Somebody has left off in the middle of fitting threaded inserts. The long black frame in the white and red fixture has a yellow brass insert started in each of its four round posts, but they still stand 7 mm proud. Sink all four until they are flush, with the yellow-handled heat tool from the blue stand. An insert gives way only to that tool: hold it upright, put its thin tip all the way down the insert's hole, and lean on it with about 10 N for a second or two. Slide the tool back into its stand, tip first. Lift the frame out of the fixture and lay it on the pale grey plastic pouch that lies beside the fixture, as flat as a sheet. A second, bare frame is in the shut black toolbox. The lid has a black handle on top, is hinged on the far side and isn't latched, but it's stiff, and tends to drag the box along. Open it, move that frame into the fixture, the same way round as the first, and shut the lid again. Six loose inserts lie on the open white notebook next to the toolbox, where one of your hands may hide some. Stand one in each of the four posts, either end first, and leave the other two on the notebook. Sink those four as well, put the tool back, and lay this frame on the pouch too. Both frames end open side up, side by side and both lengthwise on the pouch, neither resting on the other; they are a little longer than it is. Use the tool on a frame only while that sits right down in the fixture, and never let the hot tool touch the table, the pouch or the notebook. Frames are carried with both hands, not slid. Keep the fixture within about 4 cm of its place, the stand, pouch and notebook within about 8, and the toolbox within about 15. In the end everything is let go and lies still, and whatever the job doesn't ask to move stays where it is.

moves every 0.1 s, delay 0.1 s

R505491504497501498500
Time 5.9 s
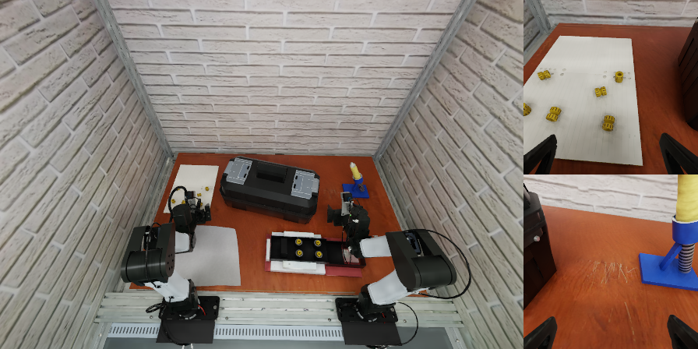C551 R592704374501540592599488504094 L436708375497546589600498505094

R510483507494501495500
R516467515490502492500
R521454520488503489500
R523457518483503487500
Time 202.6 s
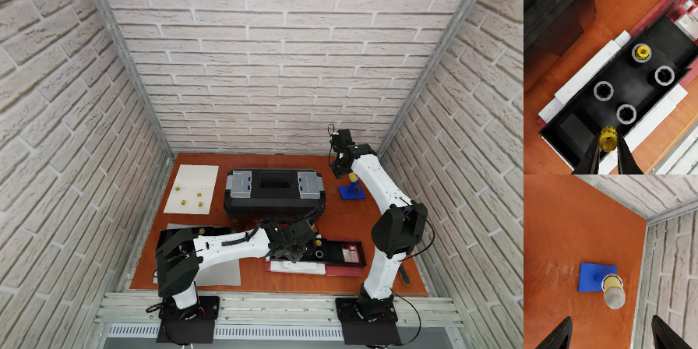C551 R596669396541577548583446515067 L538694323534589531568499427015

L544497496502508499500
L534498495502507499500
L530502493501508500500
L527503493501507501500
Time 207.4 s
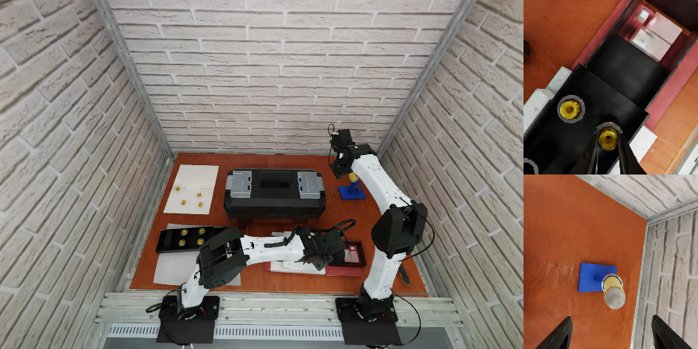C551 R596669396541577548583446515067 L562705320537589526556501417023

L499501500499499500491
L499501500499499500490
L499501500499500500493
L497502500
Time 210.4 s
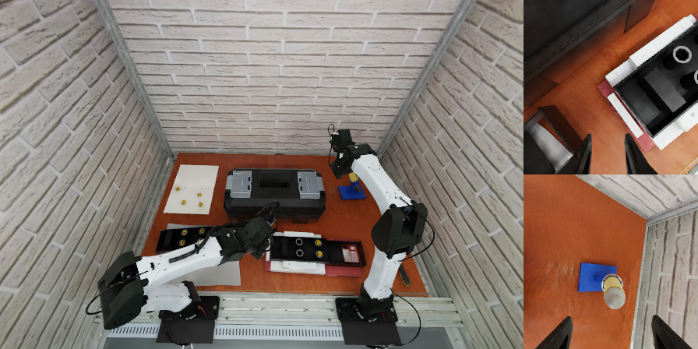C551 R596669396541577548583446515067 L506693330534582546578502438029

L457492507506496496500
L468491504505497496500
L469490504505498496500
L467492504504498497500
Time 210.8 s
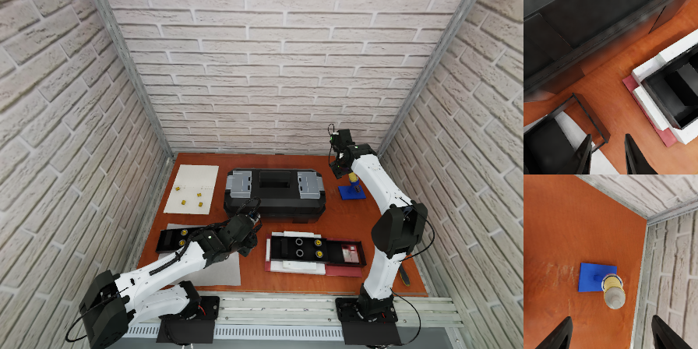C551 R596669396541577548583446515067 L495692332533580551582502443029

L459494505504497497500
L457494505505497497500
L460495505505498497500
L471497502504501498500
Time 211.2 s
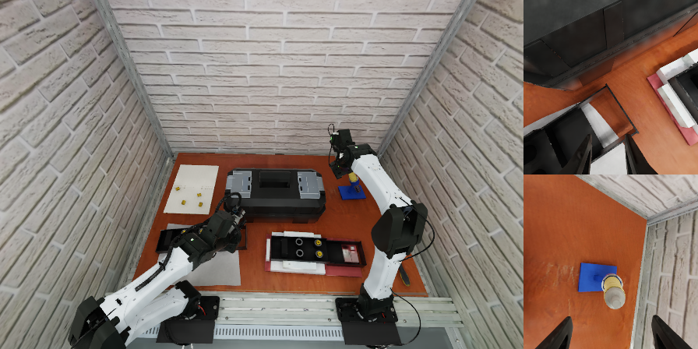C551 R596669396541577548583446515067 L479691336529577557588501453029

L473498503504502498500
L472498505505502497500
L466499510506499496500
L466498512507500496500
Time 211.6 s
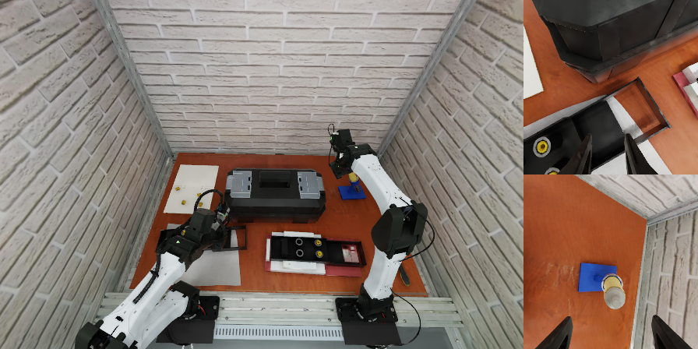C551 R596669396541577548583446515067 L469692338527577558591500458029

L470497516508501496500
L472496520510502497500
L482494517510504498500
L482497520510503498500
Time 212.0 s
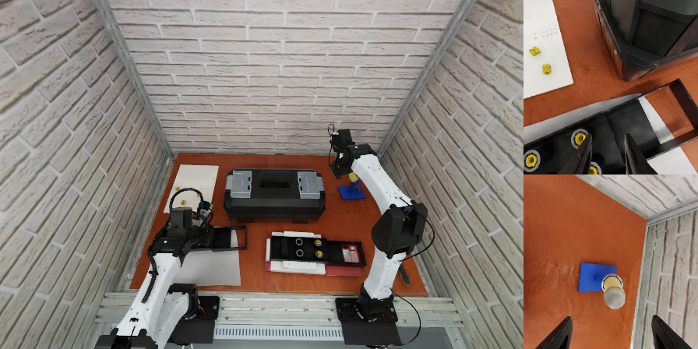C551 R596669396541577548583446515067 L455694343523575562594498467029

L479496523511502499500
L473497527512499499500
L473497531513499500500
L474497533514499500500
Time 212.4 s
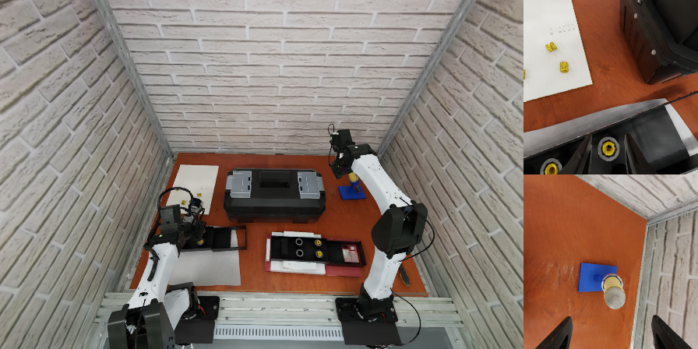C551 R596669396541577548583446515067 L446698349522574564596496471029

L473496536514499500500
L473496538514498501500
L473494540515498502500
L474489541516498502500
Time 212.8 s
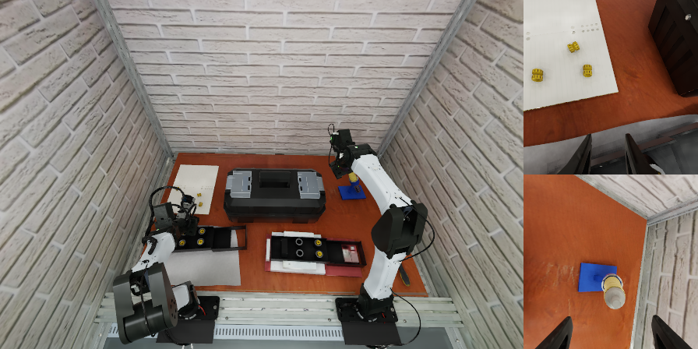C551 R596669396541577548583446515067 L437705357519572566597495477029

L471485545517497503500
L469483547517496503500
L469484547516496503500
L469485545516495502500
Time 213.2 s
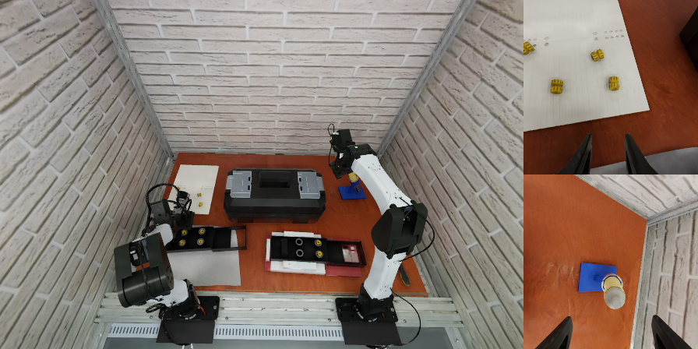C551 R596669396541577548583446515067 L429710367515569570598496482029

L471484542515495502500
L474483537514496502500
L477482533513496502500
L482481526512497502500
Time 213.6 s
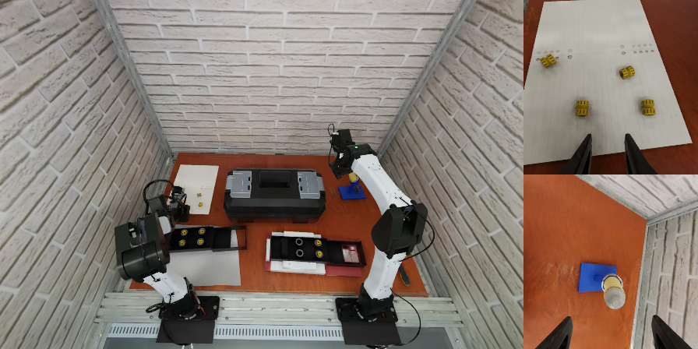C551 R596669396541577548583446515067 L421713377511565575599497488029

L487485520510498501500
L490489515509499501500
L491491513508499502500
L493490512508500502500
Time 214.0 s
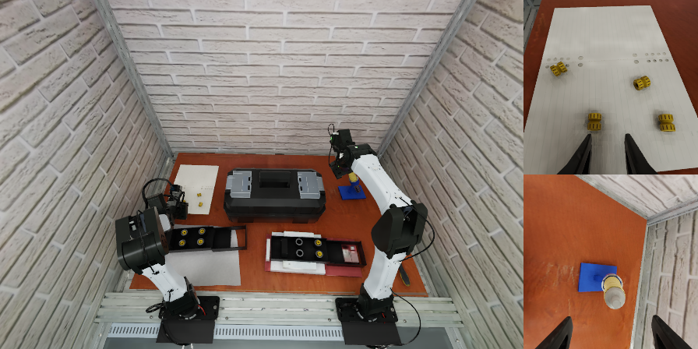C551 R596669396541577548583446515067 L418715380510563577599497490029

L493489512508500502500
L493489511508500502500
L493490511507500502500
L494489510507500501500
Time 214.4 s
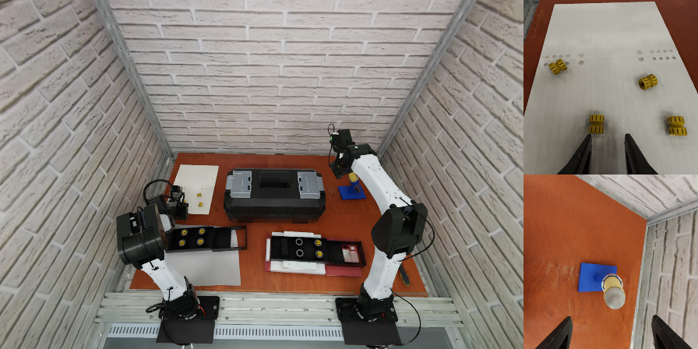C551 R596669396541577548583446515067 L418717381509563577599497490029

L494486509507500501500
L494483509507500502500
L495482509507500502500
L496482508507500502500
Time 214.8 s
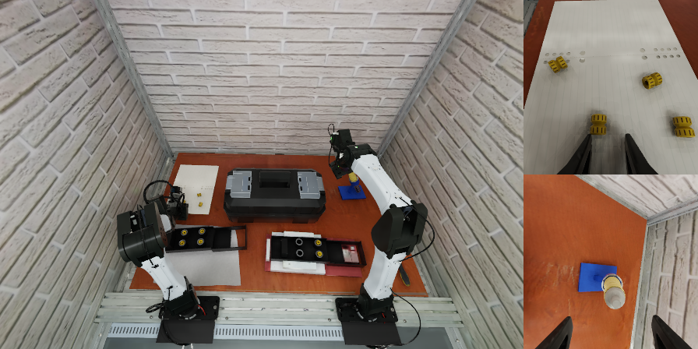C551 R596669396541577548583446515067 L417719382509562578600497491029

L496483508507500501500
L496484507506500501500
L498486505505500501500
L499489504503501501500
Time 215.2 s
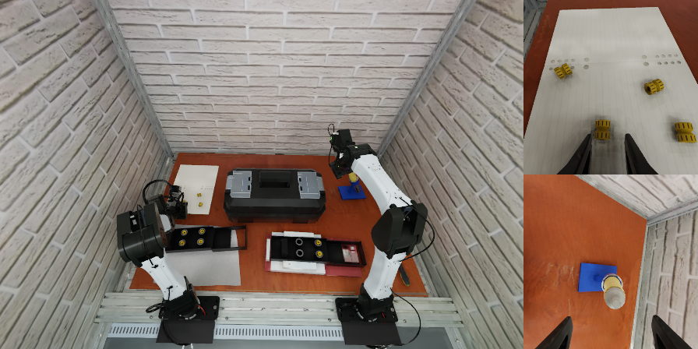C551 R596669396541577548583446515067 L416717383508560580600498491029

L500491503
L500493502
L500497500
L501501498
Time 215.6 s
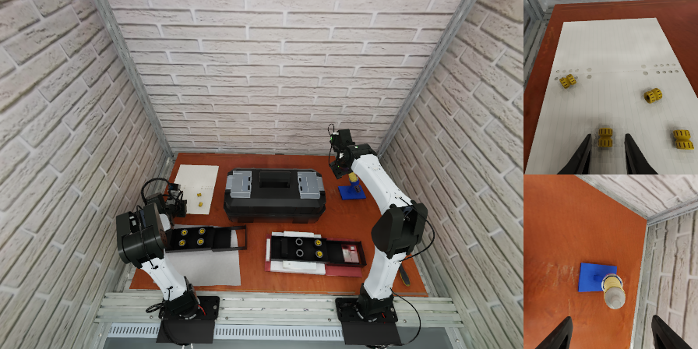C551 R596669396541577548583446515067 L416714384508557582600499491029

L501503498
L501503498
L501503498
L500503498
L500502498
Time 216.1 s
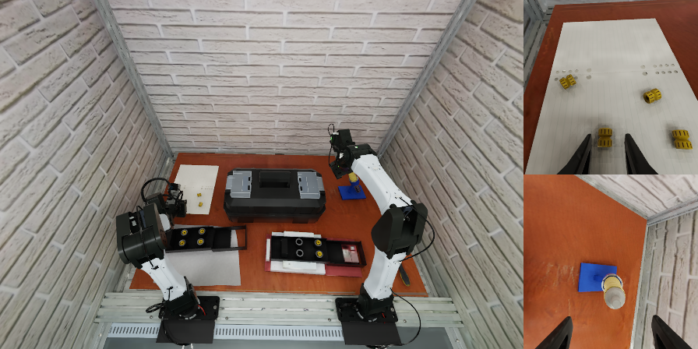C551 R596669396541577548583446515067 L416714384508558581600499490029

hold
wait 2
L499506500
L498509500500502500500
L498513500
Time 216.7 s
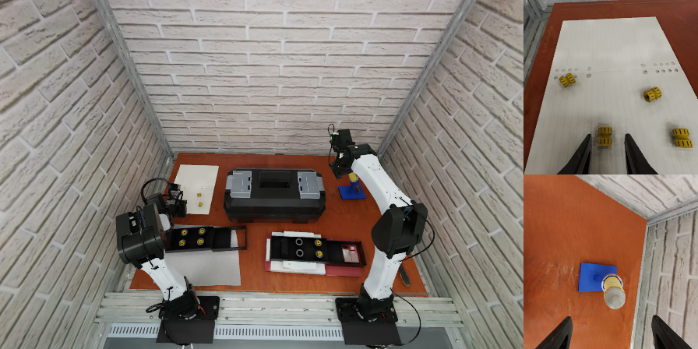C551 R596669396541577548583446515067 L416714384508558581600499490029

L498515501
L500516502500502500500
L500515502
L499514502
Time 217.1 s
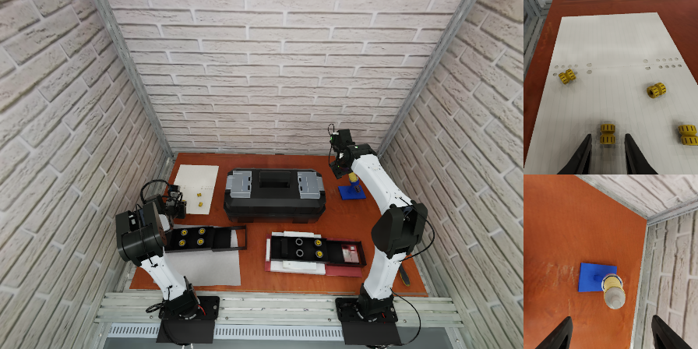C551 R596669396541577548583446515067 L415716384509558581599499489029

L499514501
L500513501
L501511501
L502510500
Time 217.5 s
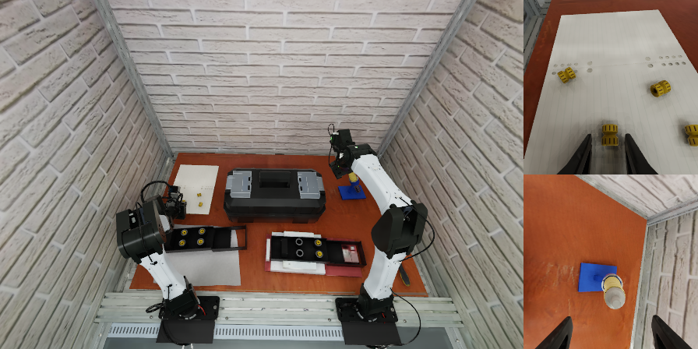C551 R596669396541577548583446515067 L415718384509557581599500489029

L502510500
L502510499
L502511499
L502509499
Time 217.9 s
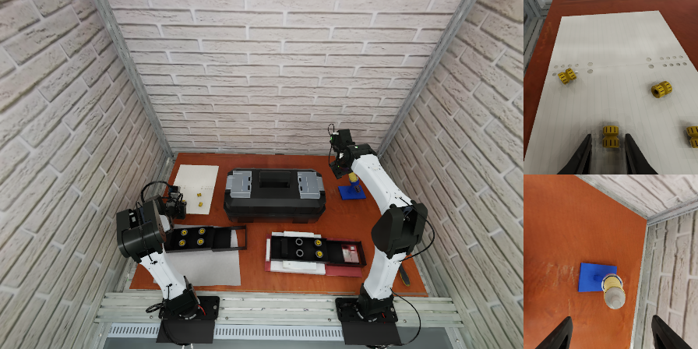C551 R596669396541577548583446515067 L415719384509557582599500489029

L501505499
L501503499
L501503499
L501503499
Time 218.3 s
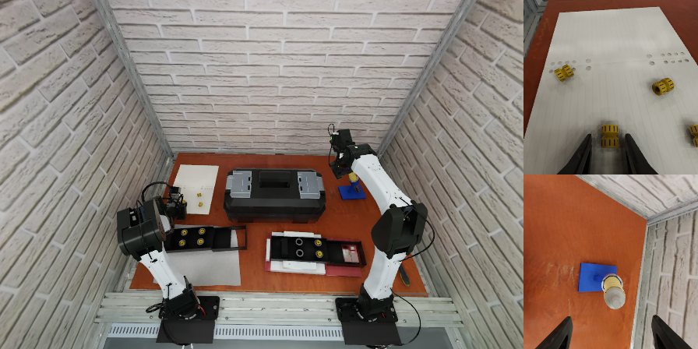C551 R596669396541577548583446515067 L415720385510557582599500488029

L501502498
L501502498499500499480
L501503498499500499480
L501503498499500499489
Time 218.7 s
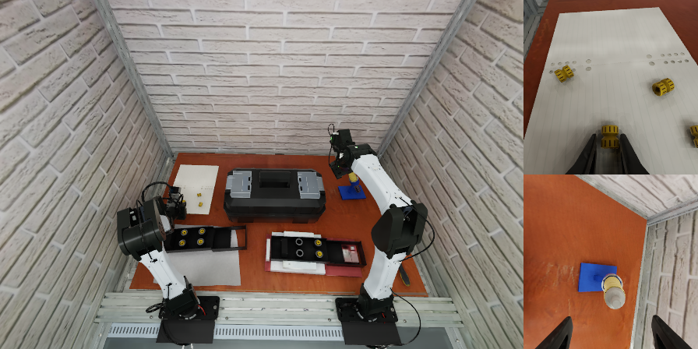C551 R596669396541577548583446515067 L415720385510557582599500488018

L501503498498500499495
L501503498499500499495
L501503498499500499495
L501503498499500499504
L501502498
L501502498
L501503498
L501503498
L501502498
L501502498
L501502498
L501502499
L501502499
L501502499
L501502499
L501502499
L501502499
L501502499
L501502499
L500502499
L500502499
L500502499
L500502499
hold
L500487499499503503500
L501472499499507506500
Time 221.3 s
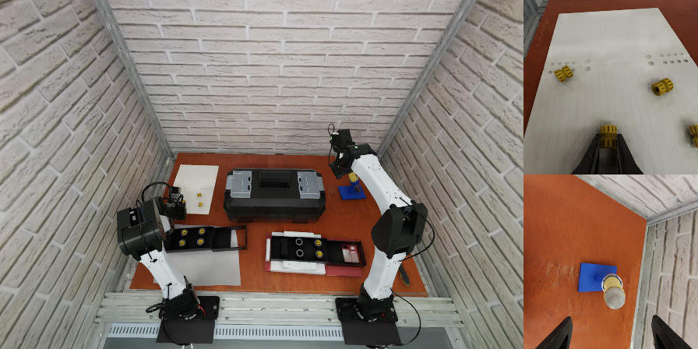C551 R596669396541577548583446515067 L415720385510557582599500488015

L507462492500512511500
L512453488503516516500
L517449486508519521500
L522453482509521523500
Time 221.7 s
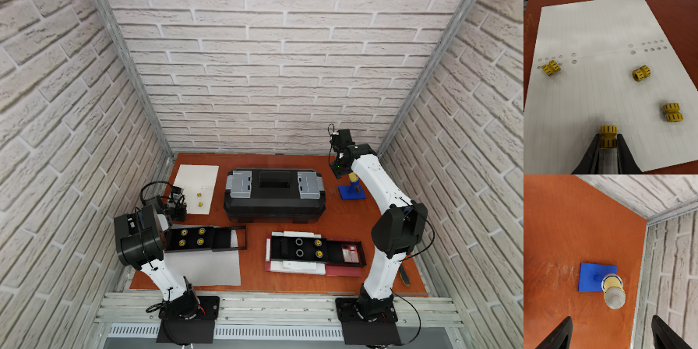C551 R596669396541577548583446515067 L418716379515564576598503478015

L517465488509517519500
L519468489509518519500
L521467487510519520500
L517467492511516517500
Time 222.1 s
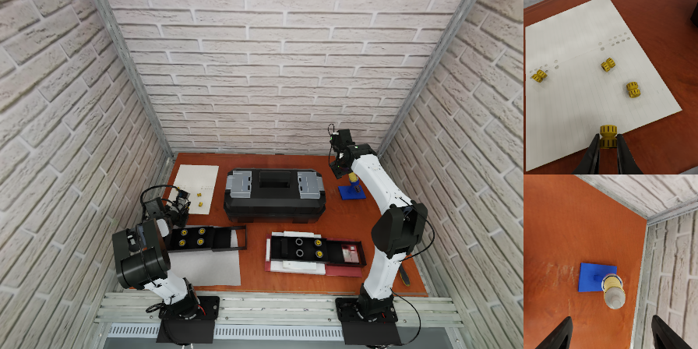C551 R596669396541577548583446515067 L426711369518567572590517461015

L518463491512517519500
L519464490512518520500
L516468492511515517500
L517467490511515518500
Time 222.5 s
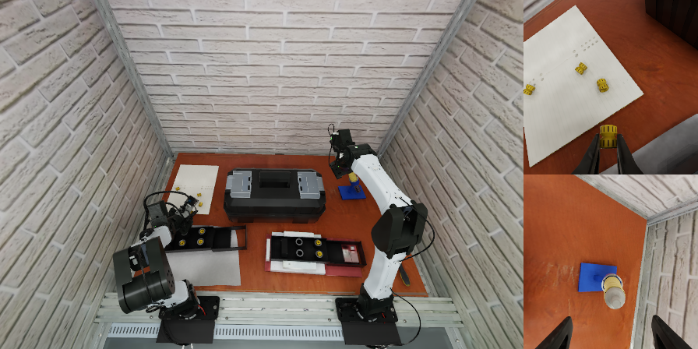C551 R596669396541577548583446515067 L434706362522567571579530447015

L518468487510516520500
L514472490510513517500
L516471489510515518500
L519473487509516520500
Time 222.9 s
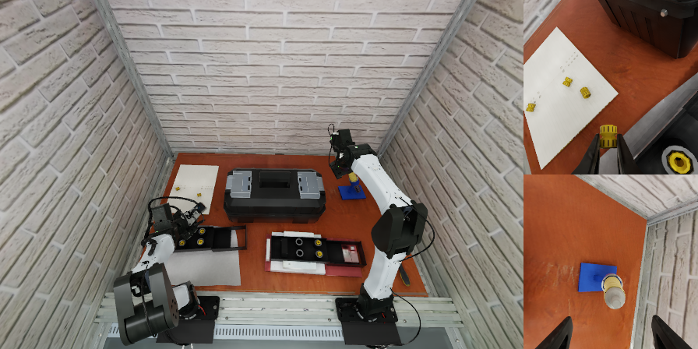C551 R596669396541577548583446515067 L440702355524568569567540437015

L515476492509513517500
L518474491510514518500
L519476489509515519500
L527475486509518521500
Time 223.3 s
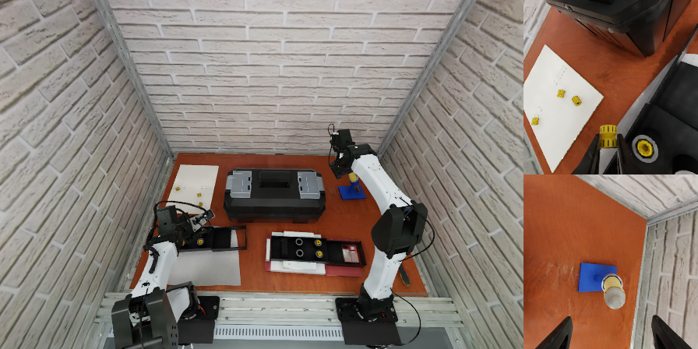C551 R596669396541577548583446515067 L446699350525571566552548429015

L530474486510519522500
L529476488510517522500
L528477490510516522500
L527475495511514521500
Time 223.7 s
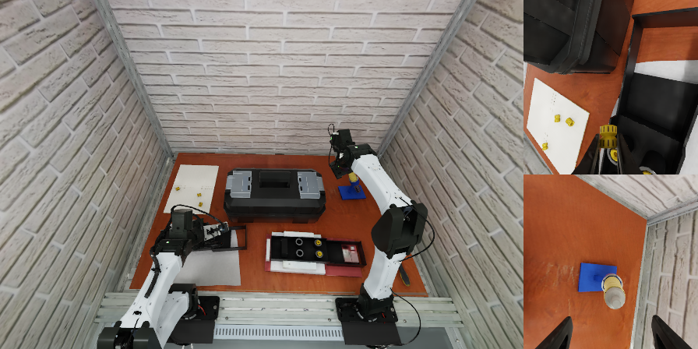C551 R596669396541577548583446515067 L459698341527575560523555420015

L526472499512513519500
L527468505514512517500
L529466508515512516500
L534467510515512515500
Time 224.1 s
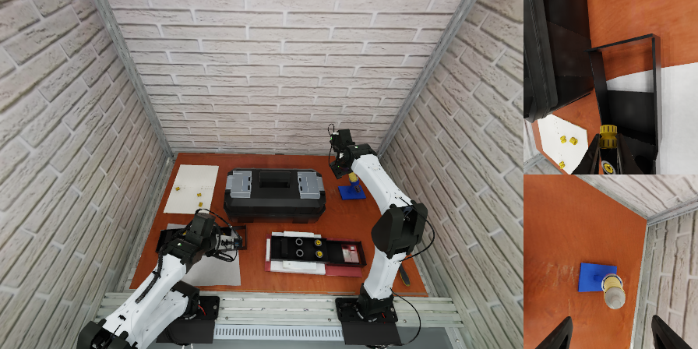C551 R596669396541577548583446515067 L470698335524581554493557418015

L538469511514512515500
L527470515514506508500
L529469517514506506500
L534470517514507506500
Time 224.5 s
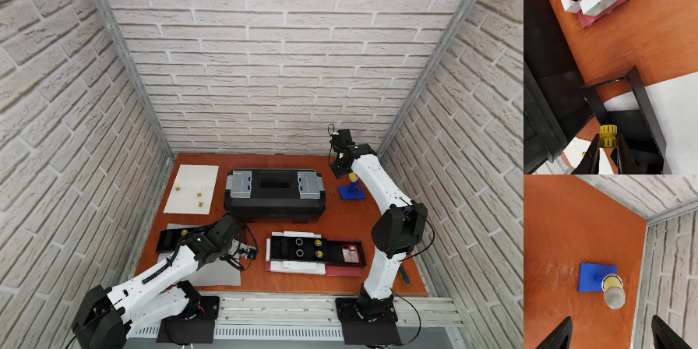C551 R596669396541577548583446515067 L480698332518585550466553422015

L535468516514507503500
L541470516513509503500
L542471515513510504500
L539471516512509502500
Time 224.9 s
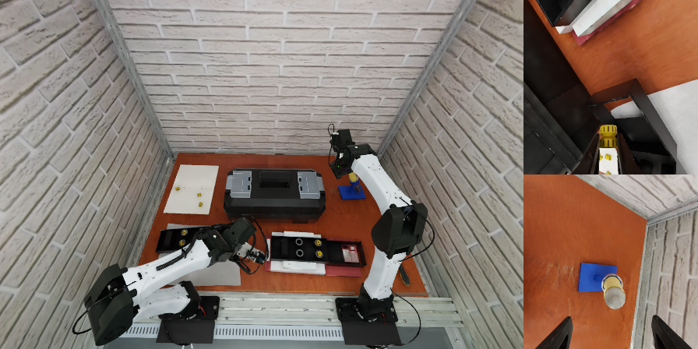C551 R596669396541577548583446515067 L490698331512586550449548429015

L544472514511511503500
L545473513511512505500
L541473514510511503500
L544475511510512503500
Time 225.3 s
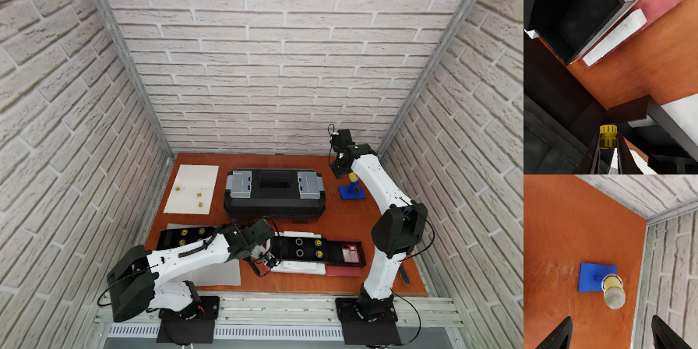C551 R596669396541577548583446515067 L499698331509586550436543437015

L545476511509513505500
L541476511509511503500
L546477509509513504500
L546477509508514506500
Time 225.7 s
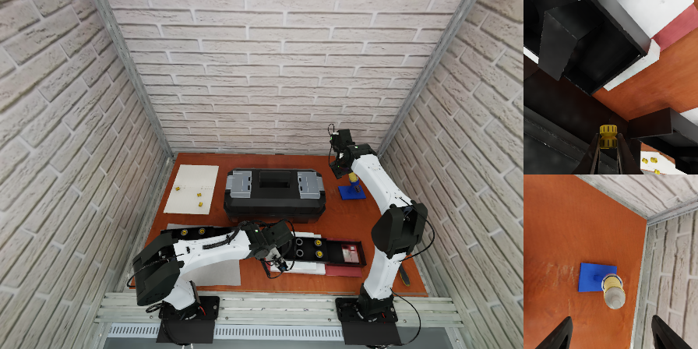C551 R596669396541577548583446515067 L511698331506587550422535448015

L541477509508512504500
L544479508508513505500
L543480506507514507500
L540479507507512505500
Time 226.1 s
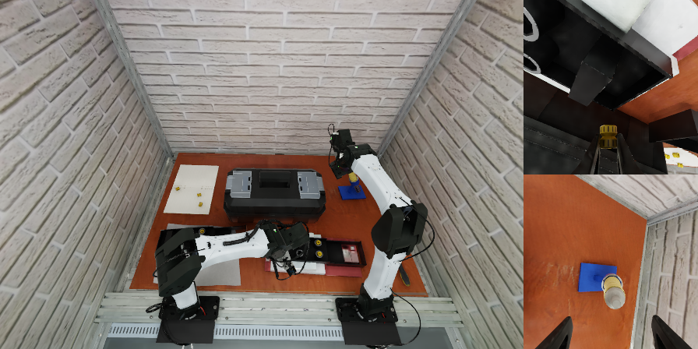C551 R596669396541577548583446515067 L522697331502587550412525460015

L544481506506514505500
L541481506506514507500
L538480506506512505500
L536484505506513505500
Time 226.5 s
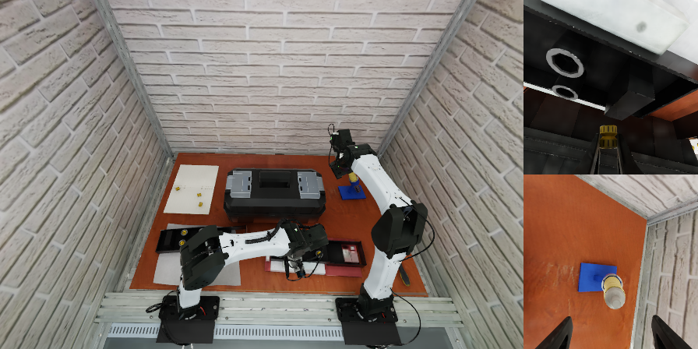C551 R596669396541577548583446515067 L532697331500587550406517471015

L529486504506512506500
L530486506506512506500
L525485506506509503500
L517488506505508501500
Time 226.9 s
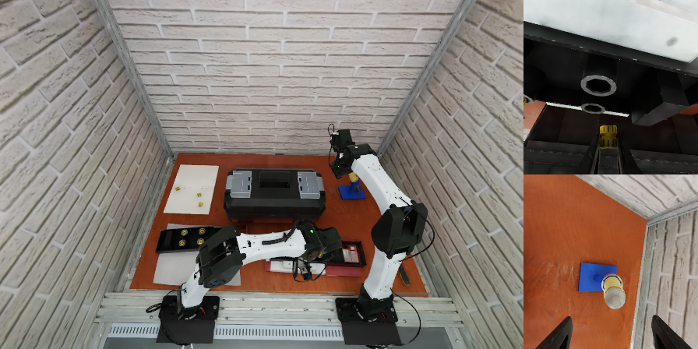C551 R596669396541577548583446515067 L540699330497586550402507482015

L511490506505507500500
L511492507505506499500
L512495507505505499500
L512497507505505499500
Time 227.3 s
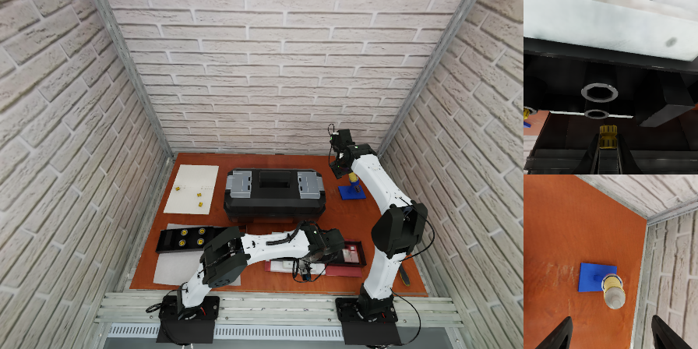C551 R596669396541577548583446515067 L541700330495586550401501488015

L513497506505505498500
L514496506506505498500
L513494506506504497500
L513493506506503496500
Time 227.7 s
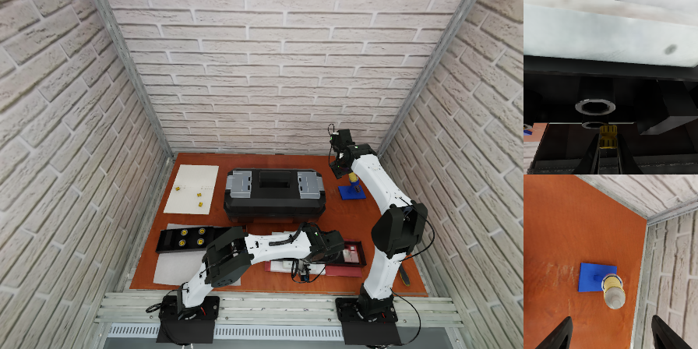C551 R596669396541577548583446515067 L541703330494586551400497492015

L512491506505502495500
L512490506505502495500
L512490506504502495500
L512490506504501495500
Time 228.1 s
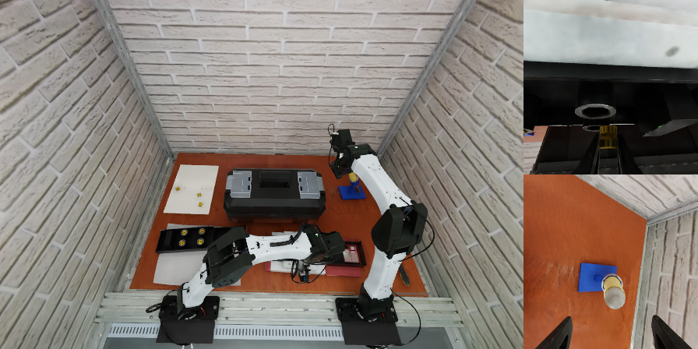C551 R596669396541577548583446515067 L541703330494585552400497494015

L510491505504501495500
L508491504503500496500
L506492503502500497500
L504493502
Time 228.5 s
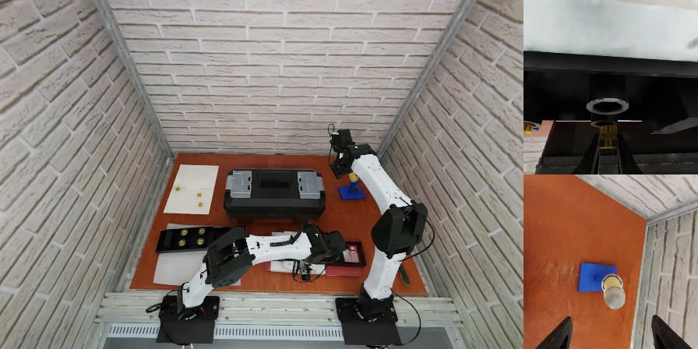C551 R596669396541577548583446515067 L543702331496584554400499494015

L503494501
L503495501
L501496500
L501497500
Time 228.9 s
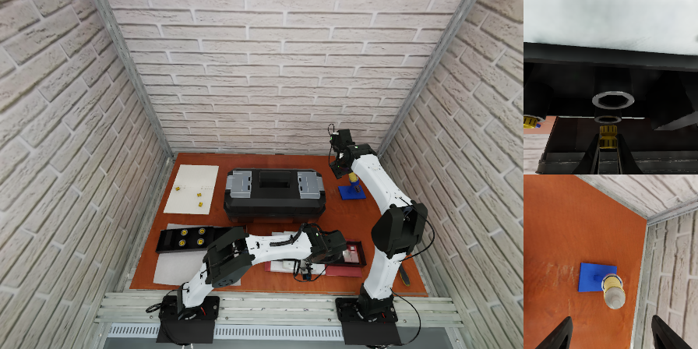C551 R596669396541577548583446515067 L544701332497584554400501494015

hold
hold
hold
hold
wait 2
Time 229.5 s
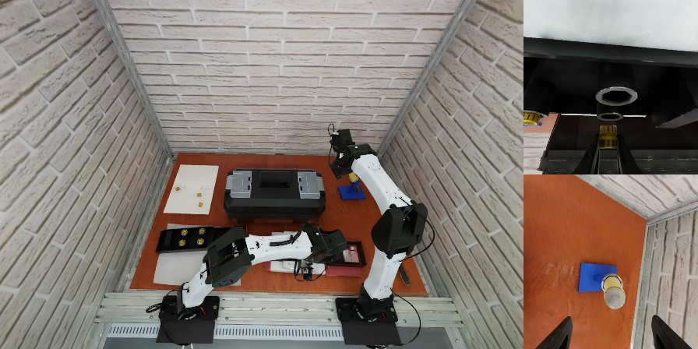C551 R596669396541577548583446515067 L544701332498584555400501494015

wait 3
L500502500
L500505500
L500507500500500501500
L500508500
L500509501
L500511502499500502500
L499512502
L499512503
L499513503
L500513503
L500513502
L500513502
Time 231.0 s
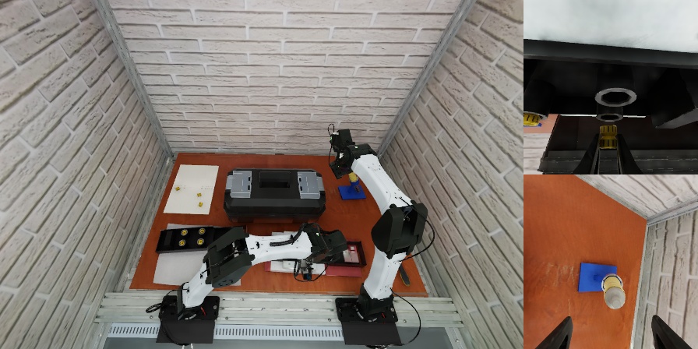C551 R596669396541577548583446515067 L544701332497584554400501494015

L500512502
L500512502
L500510501
L499507501
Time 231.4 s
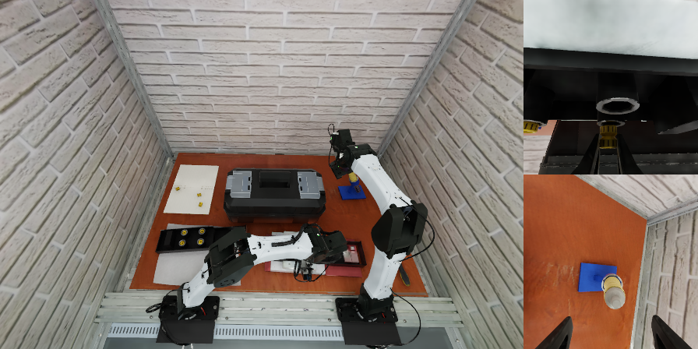C551 R596669396541577548583446515067 L544703332497584554400500495015

L498505500
L498505500
L498505500
L499504500
L498504500
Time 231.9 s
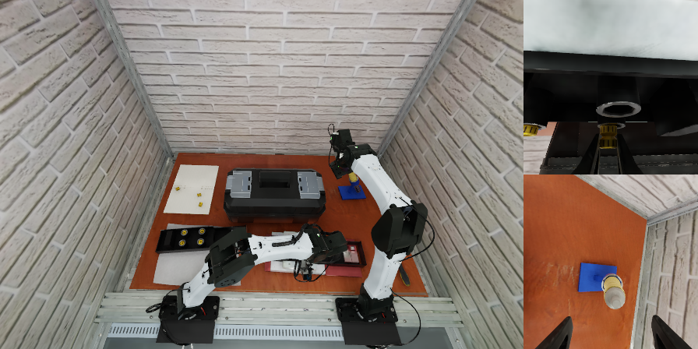C551 R596669396541577548583446515067 L545703332497584555400499495015

L498497498500499500500
L498490496500500498500
L498490496
L498490496
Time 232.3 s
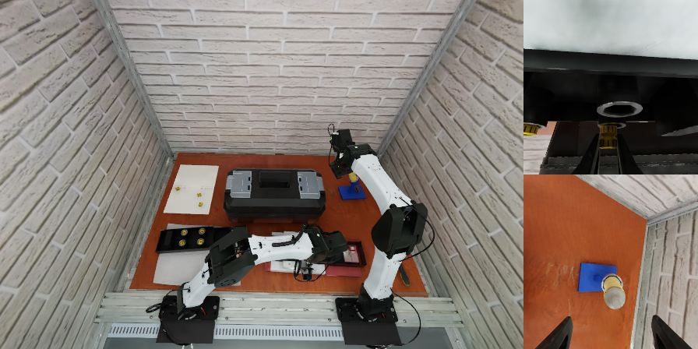C551 R596669396541577548583446515067 L545703332497583555400500495015

L498490497
L498490497
L498490496
L498490497
L498490497
